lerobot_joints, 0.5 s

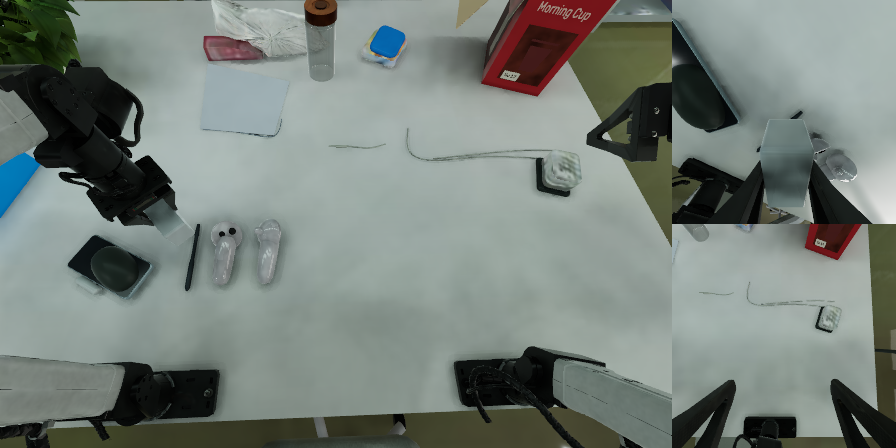R joints -12 76 99 -83 -5 -11, 278 -351 317, 51 -1 -86, 1 -100 2, 94. L joints 1 97 78 -73 0 -42, 295 312 113, -3 0 -100, 68 -73 -2, 40. Camera 67 10 559, 40 -3 -91, -3 -100 1
{"right_j1.pos": -11.7, "right_j2.pos": 76.1, "right_j3.pos": 99.0, "right_j4.pos": -82.7, "right_j5.pos": -5.2, "right_j6.pos": -11.3, "right_grip.pos": 100, "left_j1.pos": 0.6, "left_j2.pos": 97.4, "left_j3.pos": 77.7, "left_j4.pos": -72.5, "left_j5.pos": 0.1, "left_j6.pos": -42.3, "left_grip.pos": 42}

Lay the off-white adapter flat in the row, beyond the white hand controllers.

{"right_j1.pos": -11.7, "right_j2.pos": 76.1, "right_j3.pos": 99.0, "right_j4.pos": -82.7, "right_j5.pos": -5.2, "right_j6.pos": -11.3, "right_grip.pos": 100, "left_j1.pos": -12.3, "left_j2.pos": 95.8, "left_j3.pos": 76.2, "left_j4.pos": -71.4, "left_j5.pos": 0.3, "left_j6.pos": -49.0, "left_grip.pos": 26}
